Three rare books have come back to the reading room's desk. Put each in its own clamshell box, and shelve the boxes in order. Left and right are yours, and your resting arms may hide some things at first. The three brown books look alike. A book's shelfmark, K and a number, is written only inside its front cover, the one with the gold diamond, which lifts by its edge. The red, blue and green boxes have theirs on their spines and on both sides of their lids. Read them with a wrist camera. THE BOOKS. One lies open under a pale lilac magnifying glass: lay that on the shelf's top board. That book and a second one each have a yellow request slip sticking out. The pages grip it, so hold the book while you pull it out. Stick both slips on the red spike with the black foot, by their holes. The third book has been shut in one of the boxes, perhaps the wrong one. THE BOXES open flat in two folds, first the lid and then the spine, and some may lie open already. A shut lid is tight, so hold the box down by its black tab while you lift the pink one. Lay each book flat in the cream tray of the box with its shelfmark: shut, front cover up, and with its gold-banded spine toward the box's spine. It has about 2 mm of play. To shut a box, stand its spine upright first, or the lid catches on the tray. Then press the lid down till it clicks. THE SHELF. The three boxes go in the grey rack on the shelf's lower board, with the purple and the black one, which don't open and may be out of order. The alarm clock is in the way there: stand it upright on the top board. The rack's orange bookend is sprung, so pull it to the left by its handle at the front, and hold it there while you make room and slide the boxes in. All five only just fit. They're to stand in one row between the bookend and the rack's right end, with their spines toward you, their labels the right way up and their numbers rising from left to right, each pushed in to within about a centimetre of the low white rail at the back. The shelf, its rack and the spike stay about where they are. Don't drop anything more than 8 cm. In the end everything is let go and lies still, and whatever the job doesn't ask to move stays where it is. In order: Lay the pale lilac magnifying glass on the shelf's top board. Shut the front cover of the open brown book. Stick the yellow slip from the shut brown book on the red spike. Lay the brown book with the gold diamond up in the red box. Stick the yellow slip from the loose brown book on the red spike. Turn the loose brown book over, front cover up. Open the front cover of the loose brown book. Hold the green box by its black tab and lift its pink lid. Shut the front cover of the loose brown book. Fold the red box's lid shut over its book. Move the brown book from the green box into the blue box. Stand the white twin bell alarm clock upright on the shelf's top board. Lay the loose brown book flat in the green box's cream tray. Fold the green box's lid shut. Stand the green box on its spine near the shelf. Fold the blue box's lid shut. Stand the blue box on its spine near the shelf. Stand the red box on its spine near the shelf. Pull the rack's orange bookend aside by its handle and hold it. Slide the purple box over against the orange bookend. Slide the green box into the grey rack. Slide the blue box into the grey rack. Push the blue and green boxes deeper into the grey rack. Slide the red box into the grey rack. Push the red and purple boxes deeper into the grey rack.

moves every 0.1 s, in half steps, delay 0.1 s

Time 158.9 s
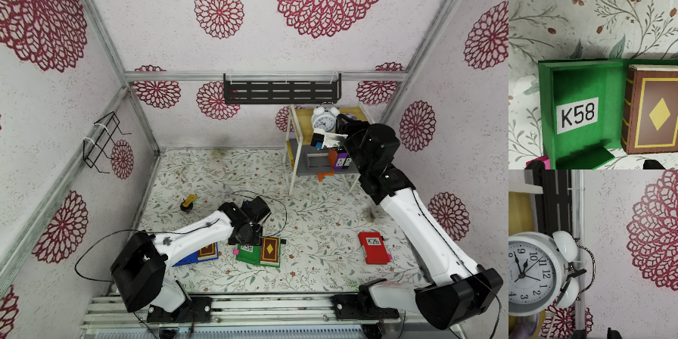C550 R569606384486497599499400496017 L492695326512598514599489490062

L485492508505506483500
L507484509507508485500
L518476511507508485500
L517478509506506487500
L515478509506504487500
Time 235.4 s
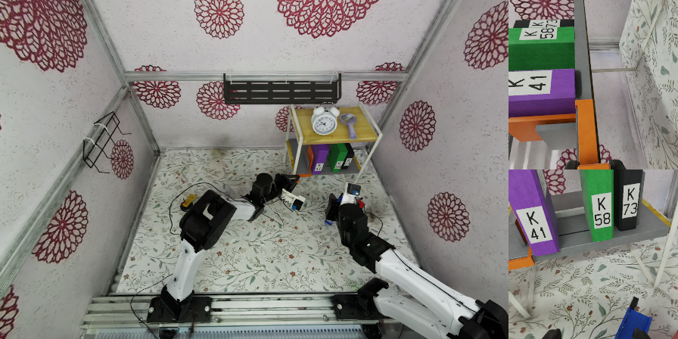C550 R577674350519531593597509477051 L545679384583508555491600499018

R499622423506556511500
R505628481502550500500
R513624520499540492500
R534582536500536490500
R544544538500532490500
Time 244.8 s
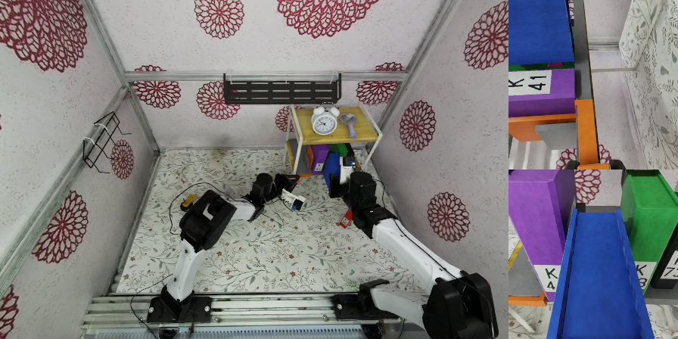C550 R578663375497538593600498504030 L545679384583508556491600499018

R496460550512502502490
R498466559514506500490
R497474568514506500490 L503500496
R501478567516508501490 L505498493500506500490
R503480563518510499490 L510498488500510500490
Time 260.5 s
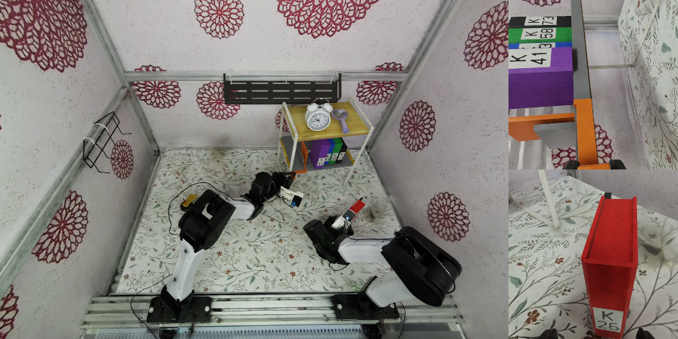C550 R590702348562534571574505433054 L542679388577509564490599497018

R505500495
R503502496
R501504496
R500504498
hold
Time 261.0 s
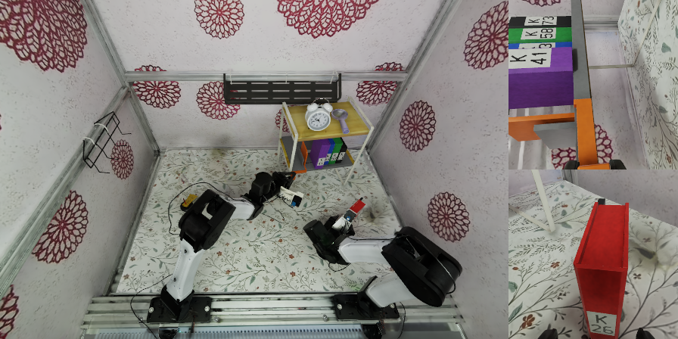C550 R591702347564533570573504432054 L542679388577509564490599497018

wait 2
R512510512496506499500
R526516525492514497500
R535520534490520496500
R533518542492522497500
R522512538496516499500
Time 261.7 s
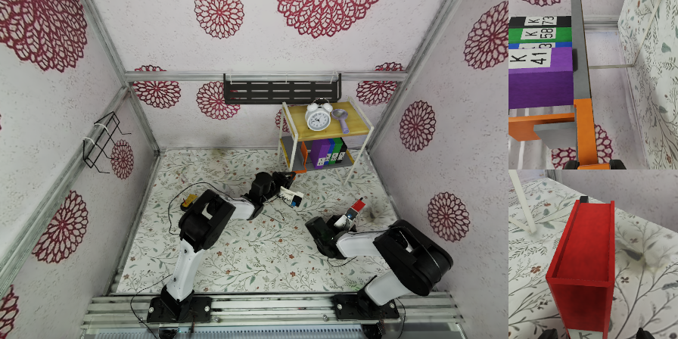C550 R596705350572533561565499424054 L542679388577509564490599497018

R517512533496512499500
R507508521498506502500
R501504516
R496502511
R496502511
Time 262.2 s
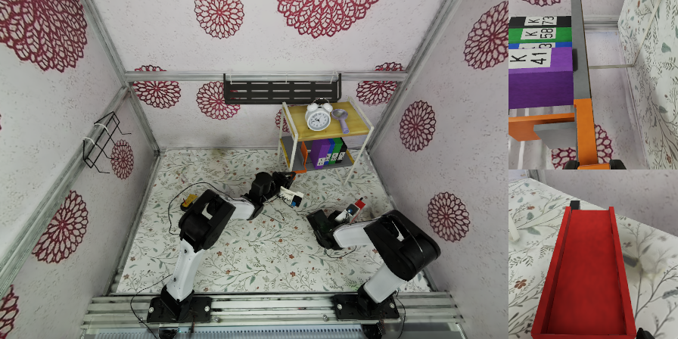C550 R599706353575533557561497421054 L542679388577509564490599497018

R496504511498498502466
R496504511498498502466
R496504510498498502482
R497504506498498502491
R495504503500498502491
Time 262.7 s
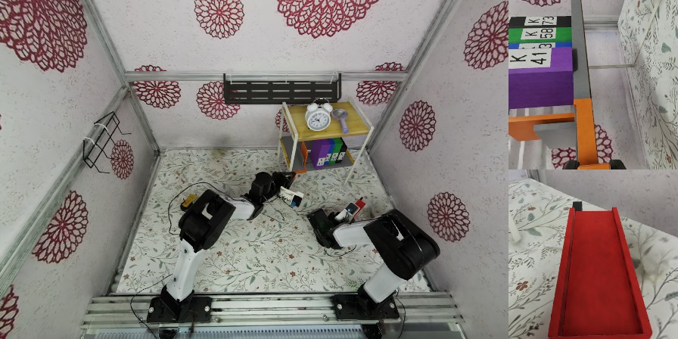C550 R599706354575533557561497421030 L542679388577509564490599497018

R495504503500500502491
R495504503
R498504502
R491484494507494507490
R482466489514490513490
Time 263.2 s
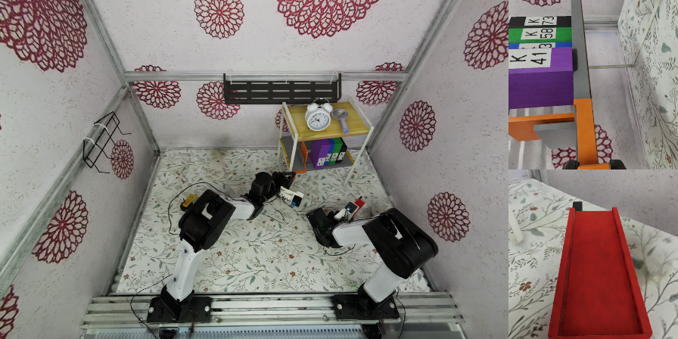C550 R598706355575534557561497421030 L542679388577509564490599497018

R470446487518482515490
R463430490522476512490
R447416503512458500490
R433408513504442490490
R413396524497424483490
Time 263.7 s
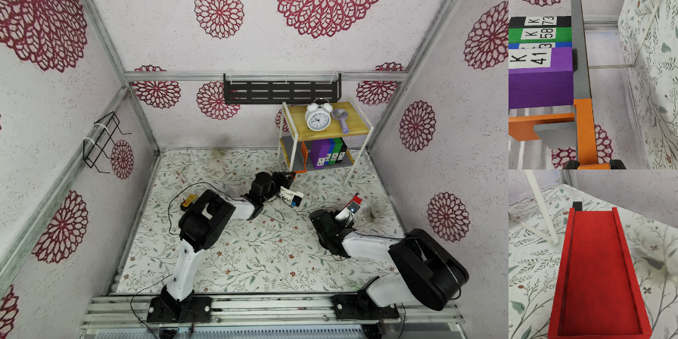C550 R590695353558536573576508436030 L542679388577509564490599497018

R398388529493410481490
R390386528493404481490
R384380529495402481490
R387372532498408486490
R398370529504416490490
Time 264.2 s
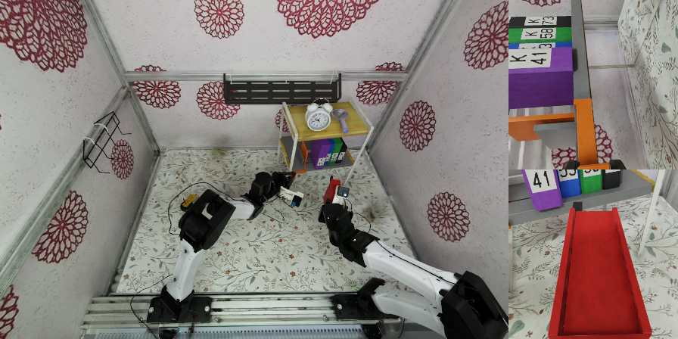C550 R574678358518539590598500480030 L542679388577509564490599497018

R423386534507436493490
R441402535511454498490
R464422543512474500490
R480436547513488504490
R490444535515496505490
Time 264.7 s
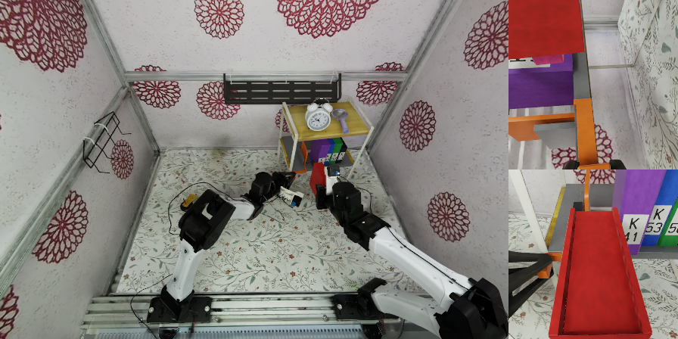C550 R564665365491542590599496511030 L542679388577509564490599497018

R492444521517498507490
R492440513519498507490
R494438511519498507490
R494438511521500508490
R496440511519500507490
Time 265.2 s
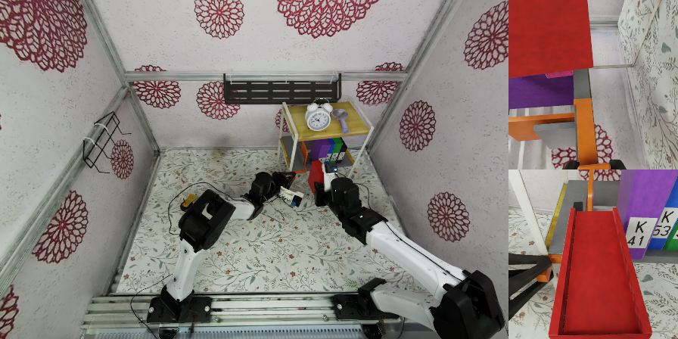C550 R563665367490543590599496513030 L542679388577509564490599497018

R496444511519500507490
R497450508517500507490
R499464506513502506490
R502478502508502503490
R502490500
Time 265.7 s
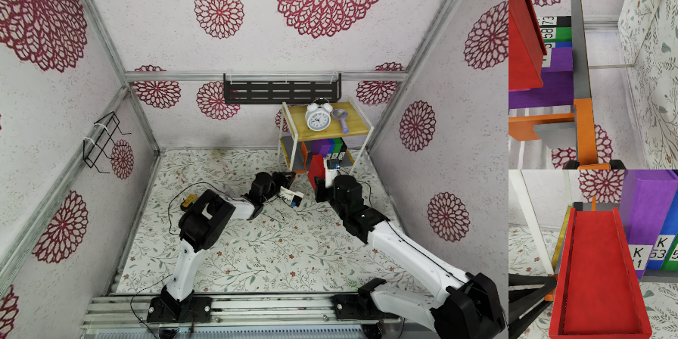C550 R563659369488536592599497513030 L542679388577509564490599497018

hold
hold
R502504498
R502504498
R500504500
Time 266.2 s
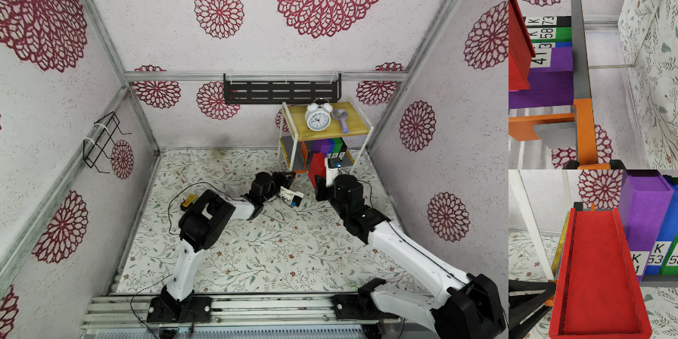C550 R563658369489535593599498513030 L542679388577509564490599497018

R500504500
R500504500
R500504500
R500504500
R500504500
R500504500
R498504500
R498504500
R500504500
R506500501502500502490
R508496501504502503490
R511492504506502503490
R510490504506502503490
R507490507506502503490
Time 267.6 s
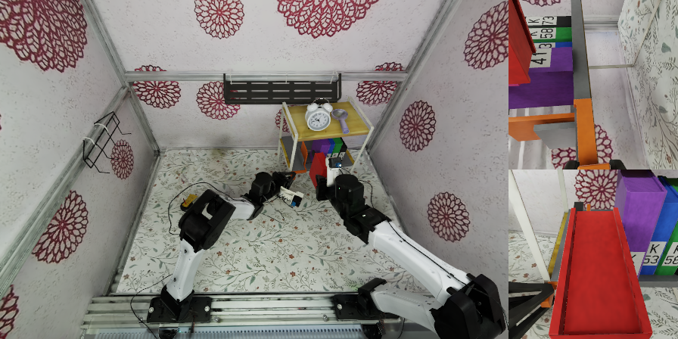C550 R564657369491534593599498511030 L542679388577509564490599497018

R500494512
R497494516
R497496520
R494498523
R492496523504500503490
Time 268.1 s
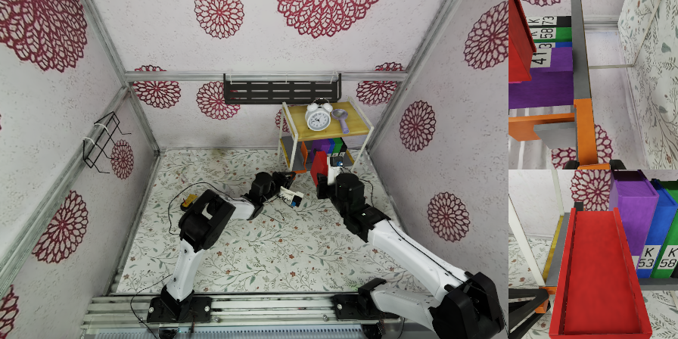C550 R565658371492534594600498509030 L542679388577509564490599497018

R492494521
R492492521
R492492523
R492492525
R492494523504500503490
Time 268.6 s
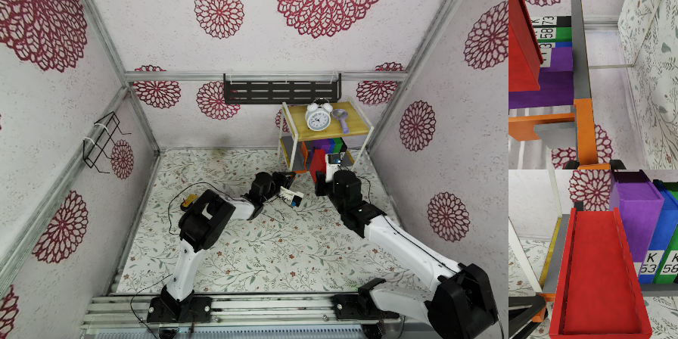C550 R564658375492534594600498509030 L542679388577509564490599497018

R492494521
R492494523
R494494525
R494496521
R494496521
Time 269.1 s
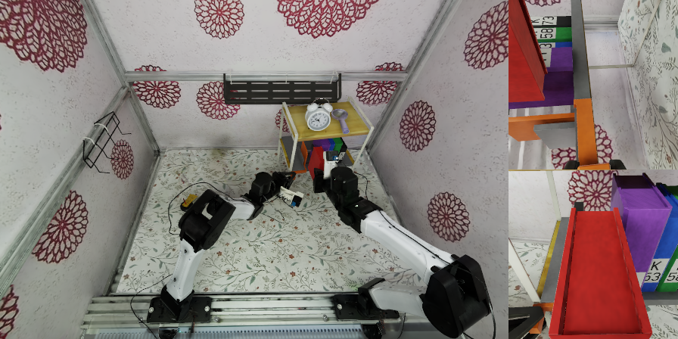C550 R564658378493534594600498508030 L542679388577509564490599497018

R492496521504500503490
R492496525
R492496523
R495494517
R496494511
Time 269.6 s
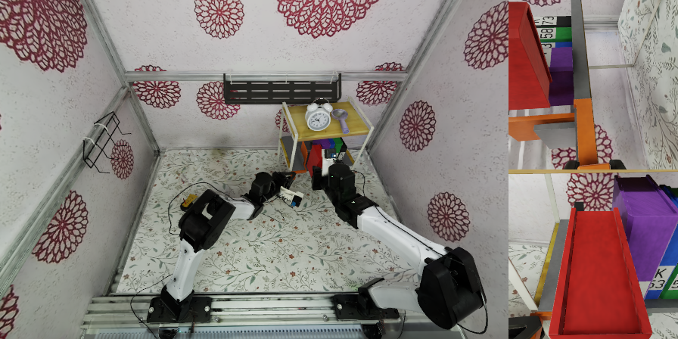C550 R563659381493534594600498508030 L542679388577509564490599497018

R497494508
R497494508
R497496508
R497496508
R497496506
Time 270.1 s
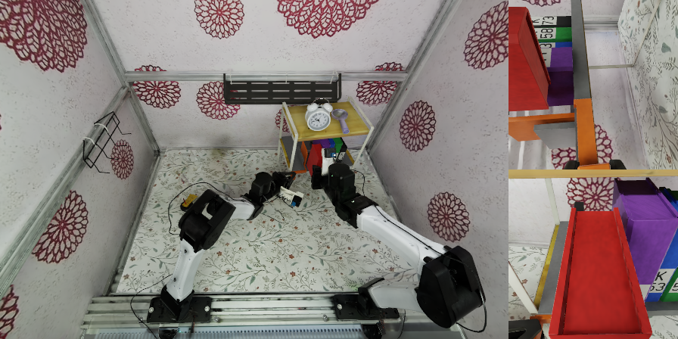C550 R563658381493533594600498508030 L542679388577509564490599497018

R497498504
R498498502
hold
hold
hold
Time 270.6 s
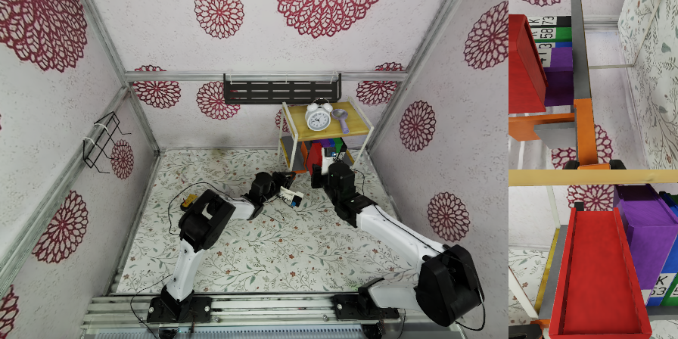C550 R563658382493532594600499508030 L542679388577509564490599497018

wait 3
R506504501
R512506502498504500490
R514506502
R514508500
R516508501500504498490
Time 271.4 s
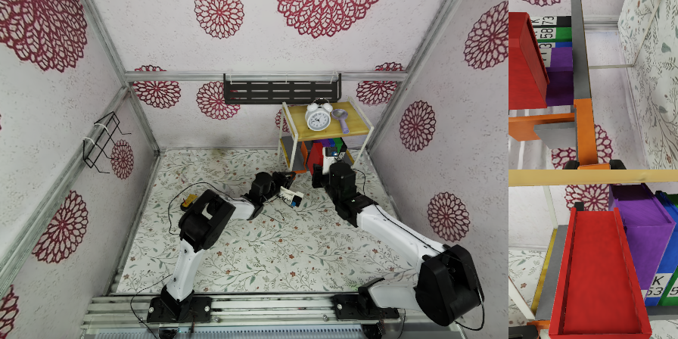C550 R564658382494532594600499507030 L542679388577509564490599497018

R516508501
R514508498
R514510498498506498490
R513512504498506498490
R512514510498508498490
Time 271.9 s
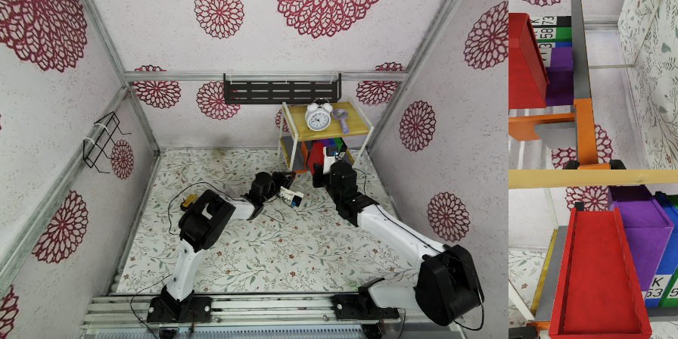C550 R564658382493532594600500508030 L542679388577509564490599497018

R512512512498508498490
R514510515498508498490
R513502516500508498490
R513498518502508498490
R511498516502508498490
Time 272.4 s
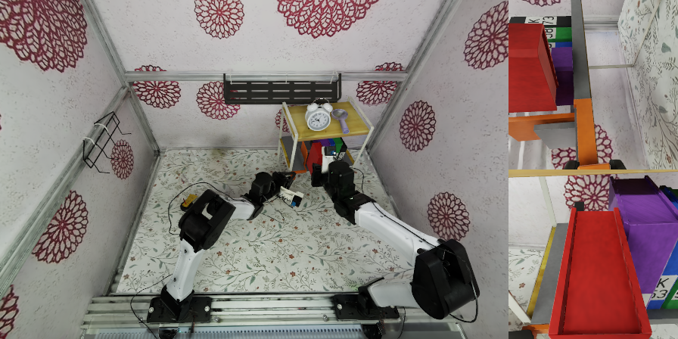C550 R563660385493533594600500507030 L542679388577509564490599497018

R511500516502506498490
R511500516501506496490
R511500518
R509502520501504496490
R509504520
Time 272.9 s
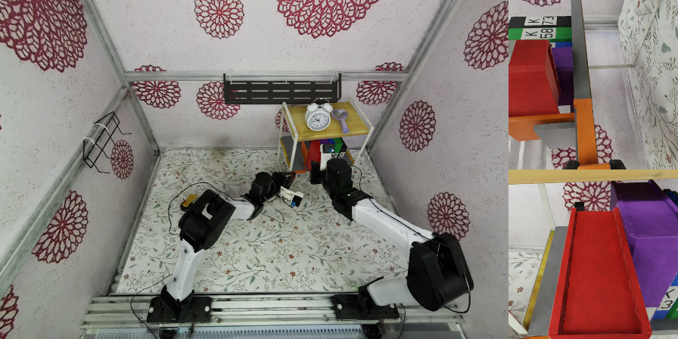C550 R563660388494533594600500507030 L542679388577509564490599497018

R509504518501502496490
R507506517
R505506517501500496490
R503508517
R503508517501500494490
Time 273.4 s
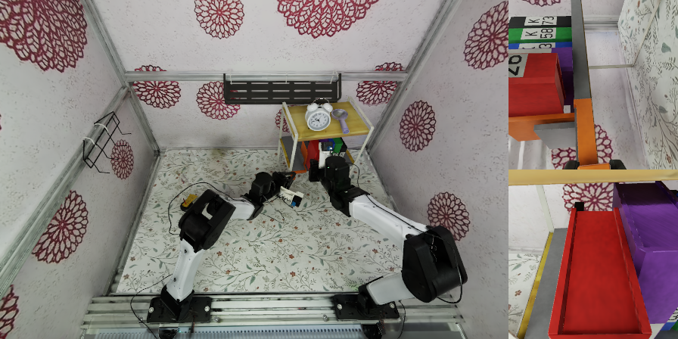C550 R563661391493533594600500508030 L542679388577509564490599497018

R504506513
R501508508
R499510506
R497512506
R499510504
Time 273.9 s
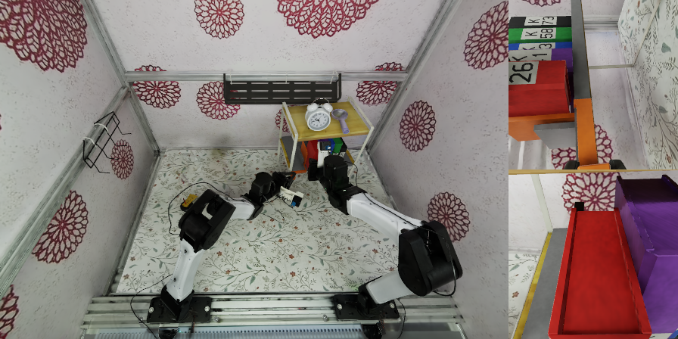C550 R562663393493533594600499508030 L542679388577509564490599497018

R500510500
R502508498
R500506498
R502506498
R500508498
R502506498
R504506499
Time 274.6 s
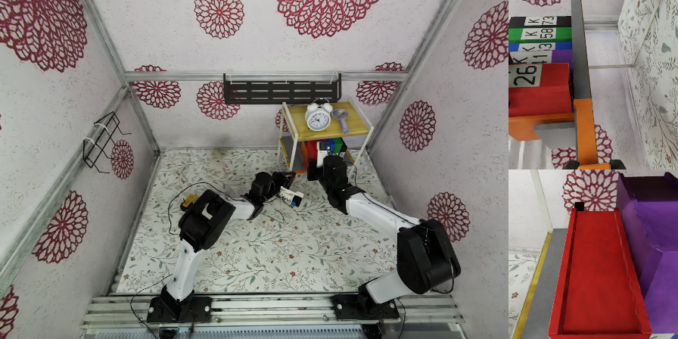C550 R562663394493533594600499508030 L542679388577509564490599497018

R506506499
R506506499
R504506499
R504506499
R502506498
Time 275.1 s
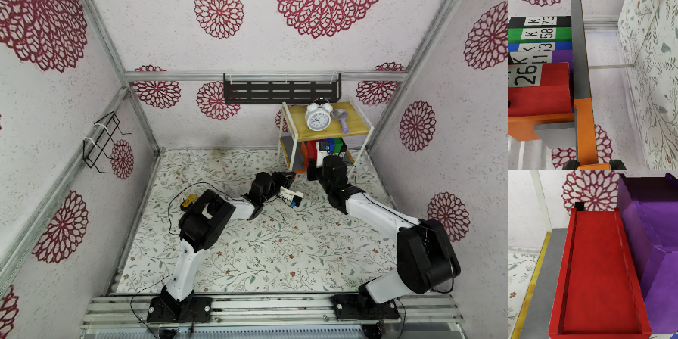C550 R562663394494532594600497508030 L542679388577509564490599497018

R502506498
R500506498
R500506498
R500506498
R500506498
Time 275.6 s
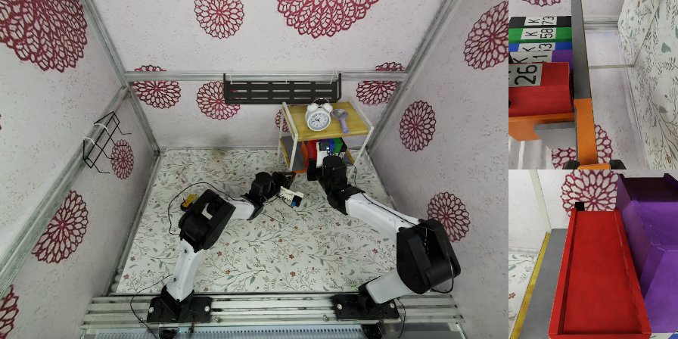C550 R562663394494532595600497507030 L542679388577509564490599497018

R500504498
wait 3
R498506500
R498510500
R498512500
R498508500
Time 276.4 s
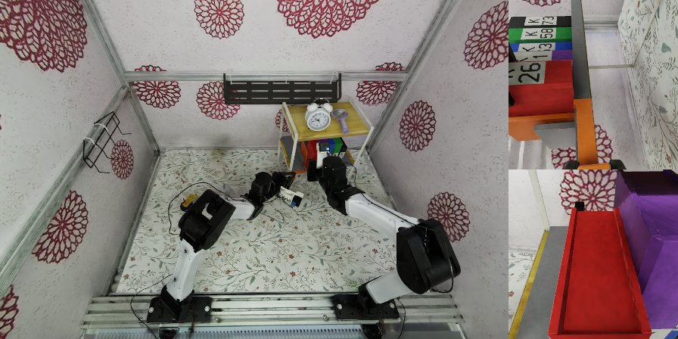C550 R562664394494532594600497507030 L542679388577509564490599497018

R498508500500498500523
R498510500498500500523
R505512481498500500517
R511520461494502499500
R508518441494498499500
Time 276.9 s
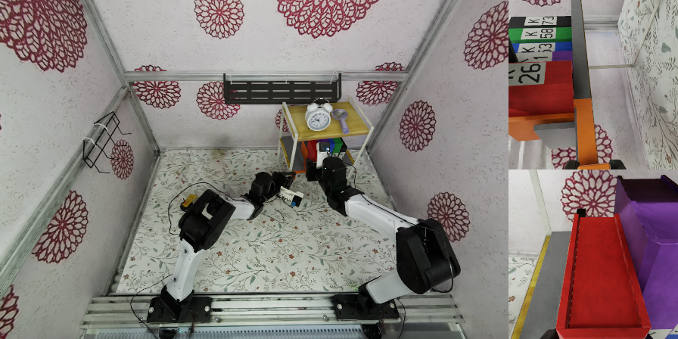C550 R563666392495532595600497506052 L542679388577509564490599497018

R503498434
R504494442504492503500
R504506450504488503500
R514528468502488500500
R515534482502486500500
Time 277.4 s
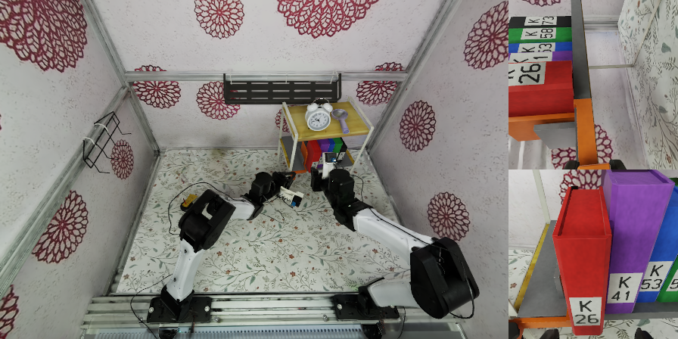C550 R566666382493529596600498508052 L542679388577509564490599497018

R511520494500490500468
R501508496500492502468
R487500514500492502483
R482502533498492500500
R479506551498492500500
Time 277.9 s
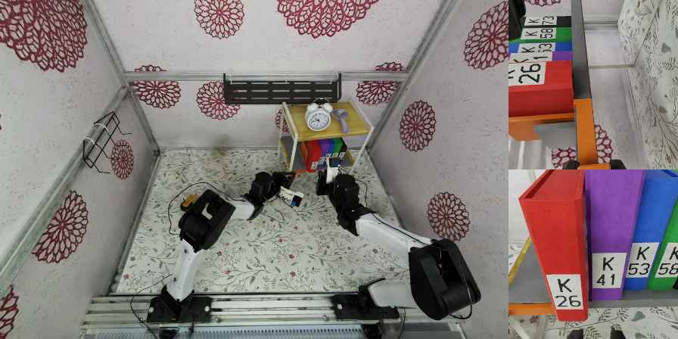C550 R569669383493528596600498508021 L542679388577509564490599497018

R479502561498492500500
R482496560500492500500
R482494558500492500500
R484500546500494500500
R486506536498494500500
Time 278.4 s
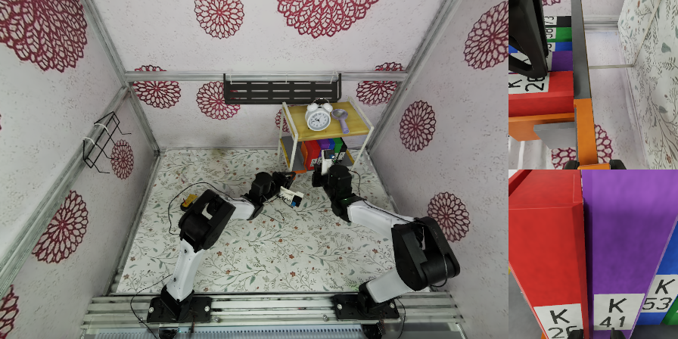C550 R568671394493528596600497508021 L542679388577509564490599497018

R488506520498494500500
R490504512496494499500
R488500508498494500500
R489498506498494500500
R489500506498492502500
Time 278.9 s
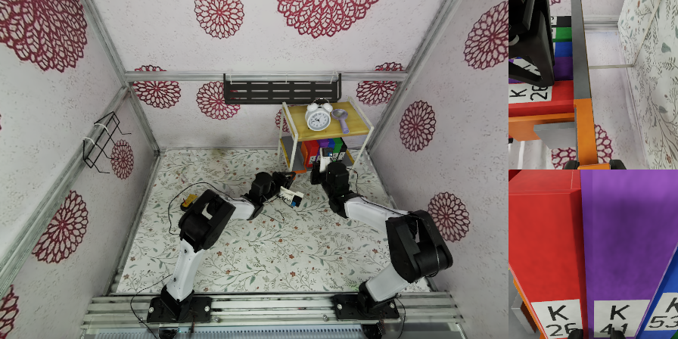C550 R567672397494528596600497507021 L542679388577509564490599497018

R489500506498492502500
R491500505498494500500
R491500503
R494502499
R496502499
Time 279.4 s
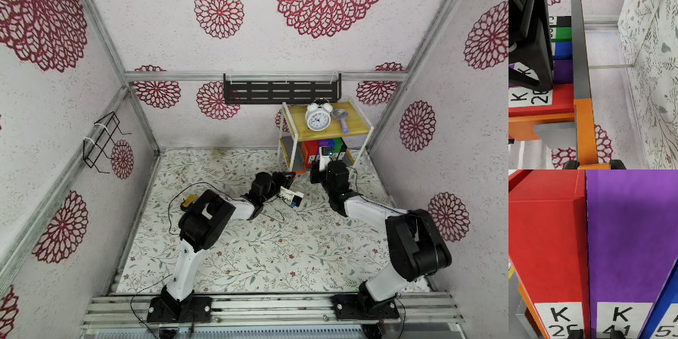C550 R566671398491529595599498510021 L542679388577509564490599497018

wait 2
R504500476498500498500
R508498453497500495500
R517492434503498484500
R527484423509496473500
R544492445518492442506
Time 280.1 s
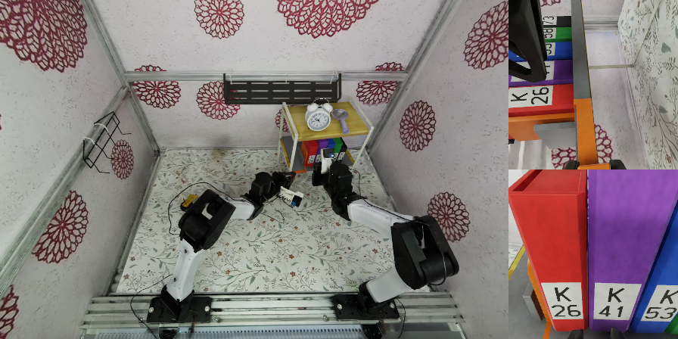C550 R568670393491528596599494511021 L542679388577509564490599497018

R558502469526490417506
R569514485532490398508
R577514491535490388505
R572512494538488385508
R568512495538488383506
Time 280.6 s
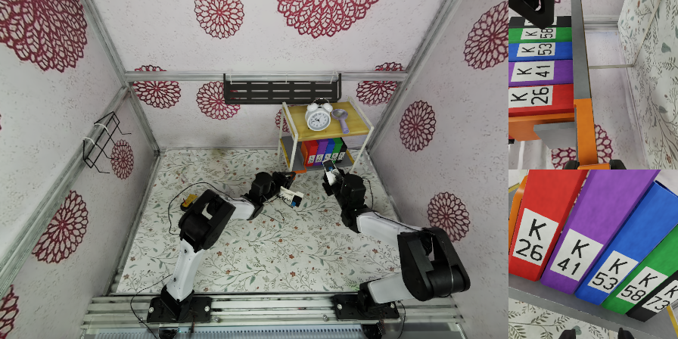C550 R582672388497516599578439512033 L542679388577509564490599497018

R566512493538486383508
R564510491538486383506
R561508488537486391508
R555510487533488398505
R543514487523490423500
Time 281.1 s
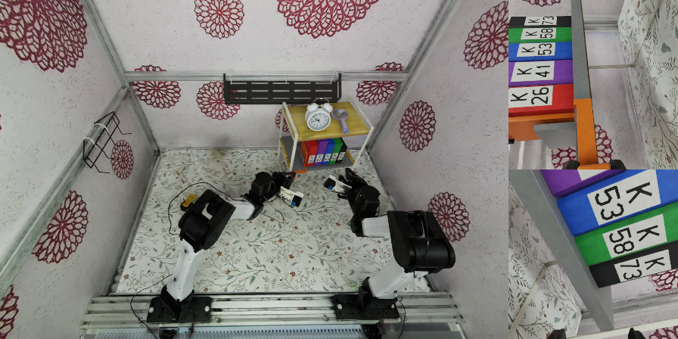C550 R599679389496501600523403502046 L542679388577509564490599497018

R535518488514494443500
R515510486508496467500
R502506486505496483500
R496506485501498492500
R496510485
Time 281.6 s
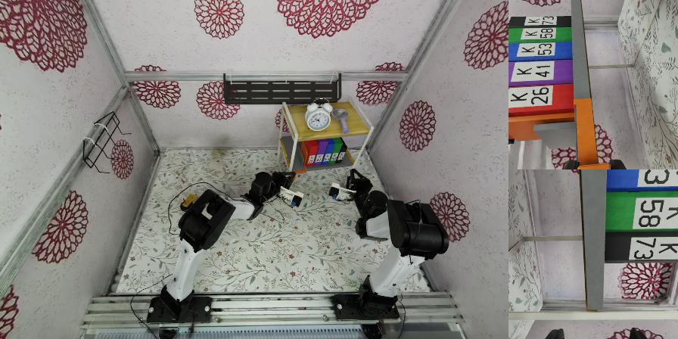C550 R603679389493495600499400495046 L542679388577509564490599497018

R500516486
R500516486
R500514490
R501508494
hold
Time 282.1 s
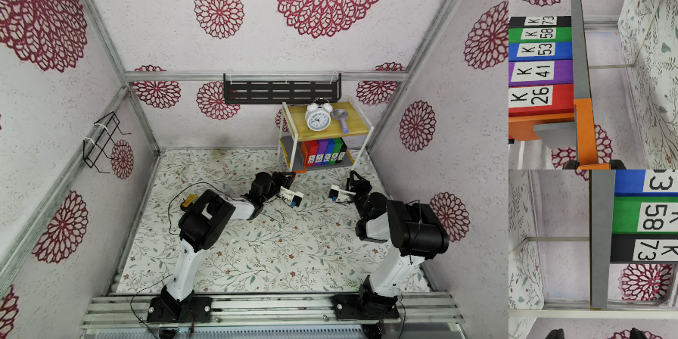C550 R603681388493497600499400497046 L542679388577509564490599497018

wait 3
R499498520
R499496542500498500500
R498494560
R500492569500498502500
R496500558
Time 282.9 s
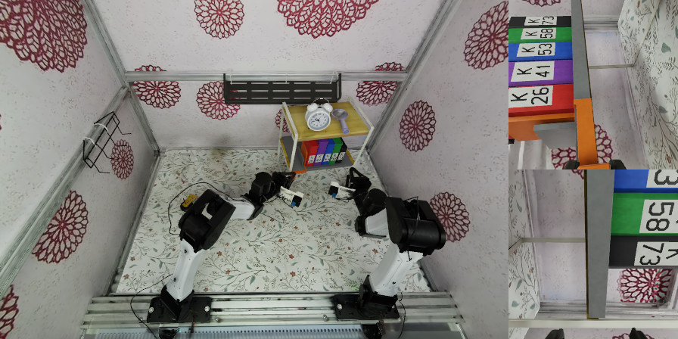C550 R604679394493495600498400494046 L542679388577509564490599497018

R492506549
R489508543
R491506541
R493504541
R495504542
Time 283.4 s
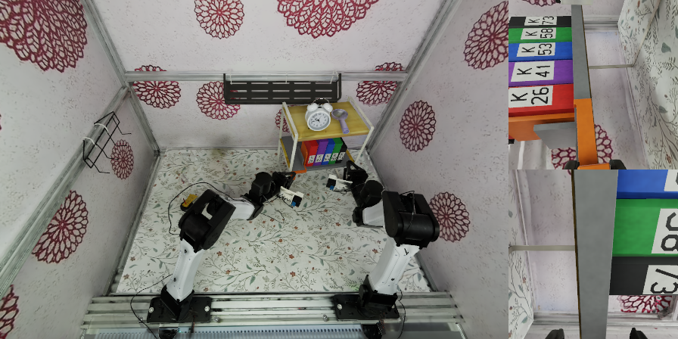C550 R603679402491495599499400495046 L542679388577509564490599497018

R497506532
R499506520
R498506512
R498504510
R498504510498500502460
